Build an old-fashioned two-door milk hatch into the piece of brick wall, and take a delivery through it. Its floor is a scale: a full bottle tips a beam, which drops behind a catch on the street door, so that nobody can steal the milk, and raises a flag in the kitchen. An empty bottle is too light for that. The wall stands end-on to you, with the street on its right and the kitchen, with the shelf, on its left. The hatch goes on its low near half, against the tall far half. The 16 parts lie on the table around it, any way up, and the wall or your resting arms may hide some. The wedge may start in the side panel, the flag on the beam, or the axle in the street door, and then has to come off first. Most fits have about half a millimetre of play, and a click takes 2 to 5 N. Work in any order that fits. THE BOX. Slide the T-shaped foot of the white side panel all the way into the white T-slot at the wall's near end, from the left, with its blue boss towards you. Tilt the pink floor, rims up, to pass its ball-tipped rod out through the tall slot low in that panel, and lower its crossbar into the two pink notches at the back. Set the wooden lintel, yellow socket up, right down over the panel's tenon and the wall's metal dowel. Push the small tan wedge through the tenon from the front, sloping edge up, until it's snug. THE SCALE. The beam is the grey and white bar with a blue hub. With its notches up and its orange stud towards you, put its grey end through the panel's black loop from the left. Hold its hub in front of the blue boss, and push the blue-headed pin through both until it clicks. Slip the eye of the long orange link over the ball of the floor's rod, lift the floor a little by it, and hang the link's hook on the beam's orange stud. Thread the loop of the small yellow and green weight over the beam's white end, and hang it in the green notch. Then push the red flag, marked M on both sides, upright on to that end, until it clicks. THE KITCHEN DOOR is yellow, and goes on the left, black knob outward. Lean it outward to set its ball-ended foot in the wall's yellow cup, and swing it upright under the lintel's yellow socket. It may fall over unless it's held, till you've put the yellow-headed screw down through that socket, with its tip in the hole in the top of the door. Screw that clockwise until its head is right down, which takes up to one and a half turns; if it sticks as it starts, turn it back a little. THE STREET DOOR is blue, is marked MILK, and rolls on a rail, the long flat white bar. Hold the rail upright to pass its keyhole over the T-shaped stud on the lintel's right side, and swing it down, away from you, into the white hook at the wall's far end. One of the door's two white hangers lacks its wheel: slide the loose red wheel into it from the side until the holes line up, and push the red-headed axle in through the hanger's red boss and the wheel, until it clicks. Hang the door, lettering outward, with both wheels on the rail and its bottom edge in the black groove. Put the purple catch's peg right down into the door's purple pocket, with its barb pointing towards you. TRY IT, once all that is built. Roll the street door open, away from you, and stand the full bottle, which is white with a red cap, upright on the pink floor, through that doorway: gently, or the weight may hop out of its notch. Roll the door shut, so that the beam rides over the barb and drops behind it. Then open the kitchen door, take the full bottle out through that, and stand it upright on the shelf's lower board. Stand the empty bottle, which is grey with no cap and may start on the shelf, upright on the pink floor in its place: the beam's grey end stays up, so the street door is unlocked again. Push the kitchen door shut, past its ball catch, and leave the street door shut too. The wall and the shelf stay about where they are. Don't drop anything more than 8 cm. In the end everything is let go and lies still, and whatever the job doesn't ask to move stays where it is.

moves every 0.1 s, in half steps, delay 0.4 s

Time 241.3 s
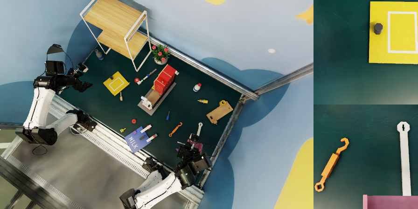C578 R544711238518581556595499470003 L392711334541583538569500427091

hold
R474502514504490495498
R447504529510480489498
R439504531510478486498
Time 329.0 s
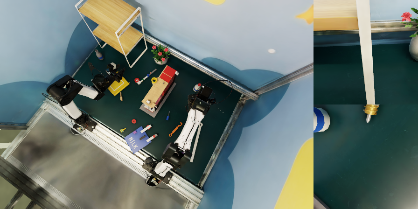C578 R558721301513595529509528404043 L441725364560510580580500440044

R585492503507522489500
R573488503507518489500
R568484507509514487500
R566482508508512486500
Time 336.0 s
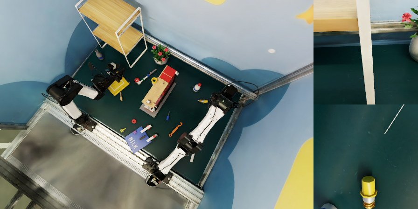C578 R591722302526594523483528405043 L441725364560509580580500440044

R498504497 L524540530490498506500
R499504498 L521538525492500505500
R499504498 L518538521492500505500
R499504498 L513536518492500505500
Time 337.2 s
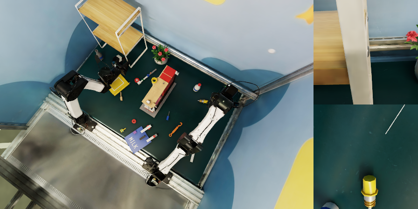C578 R591721302526594523483528406043 L451722376560504580580500440037

R501494502 L505534504492500505500
R501492502 L505534504492500505500
R501494502 L502530503493500504500
R501494502 L501520502
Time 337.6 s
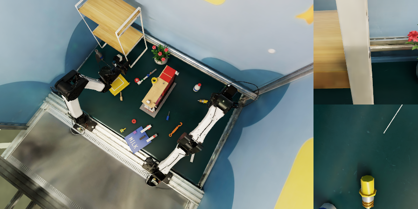C578 R591722301526594522483527405043 L451722377560505580580500440037

R501494502 L501508502
R500494500
R498494501
R500494500
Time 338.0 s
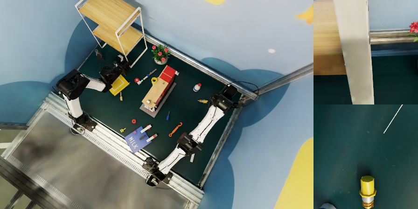C578 R591722302526594522483527405043 L452726377560508580580500440037

R500494500
R500494500
R498494501
R498494501
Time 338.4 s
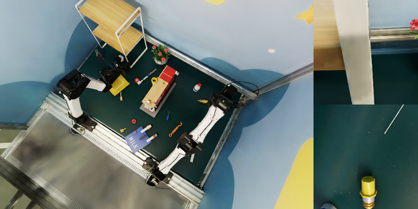C578 R591722302526594523483528405043 L452727377560509580580500440037

R500494500
R500494500
R500494500
hold
hold
R497504499
R497504499
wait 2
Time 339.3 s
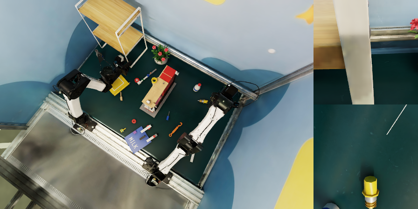C578 R592721302527593524483529406043 L452727377560509580580499440037

L500498500500500500481
L500498500500500500481
L500498500500500500471
L500498500500500500481
L500498500501500502487
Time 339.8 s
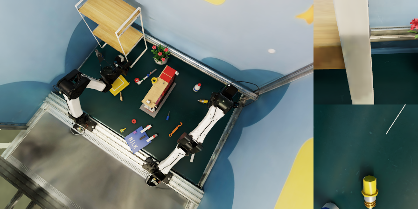C578 R591721302527594523483528406043 L452727377560509580580499440033

L500498500502500503488
L500498500503500505488
hold
hold
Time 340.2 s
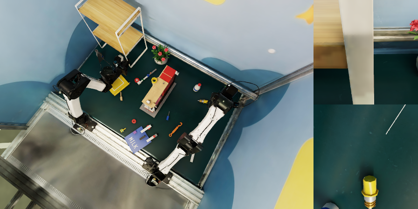C578 R591721302527594523483528406043 L452727377560509580580496440013

hold
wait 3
L506498494502496503490
L514498489502492503490
L518498487502490503490
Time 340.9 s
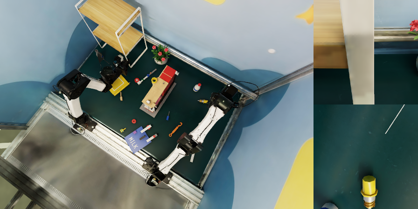C578 R591721302526594523483528406043 L452727377560509579580496440013

L523498483502490503490
L527498483502492503490
L530498481502494503490
L534498479504494502490
L535498477504496502490
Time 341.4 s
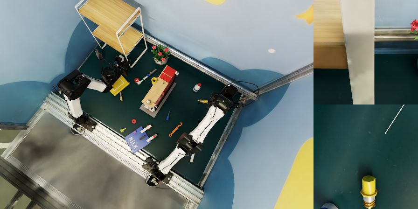C578 R591721302526594523483528406043 L453727377557509581582496443013

L537498476
L539498475505500504490
L537498476505504504490
L539498475505506504490
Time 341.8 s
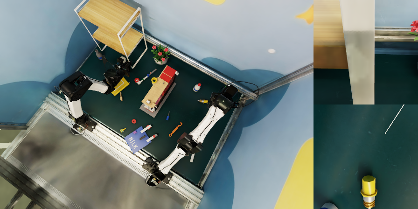C578 R591721302526594523483528406043 L455727375553510585585496448013

L541498474505508504490
L542498473505508504490
L546496471505510504490
L542496473505512504490
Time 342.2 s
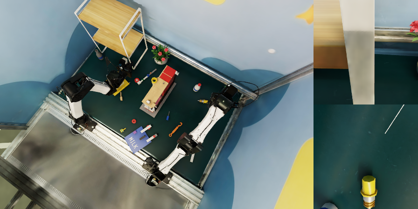C578 R591721302526594523483528406043 L457727374549510587587496451013

L538496474505514504490
L536496475505514504490
L534496476505514504490
L536496475505514504490
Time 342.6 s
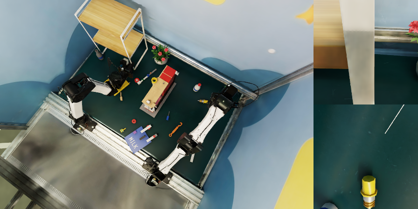C578 R591721302526594523483528406043 L458727373547510588588496453013

L534496476505514504490
L534496479505514504490
L530496481504514502490
L525496484504512502490
L519498488502512503490
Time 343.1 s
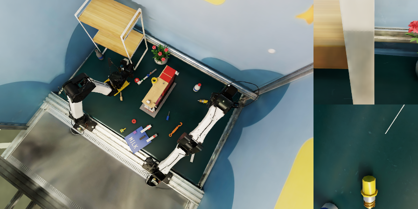C578 R591721302526594523483528406043 L459727373546510588589496454013

L512498492502510503490
L507498496502508503490
L507498496501506502490
L505498497
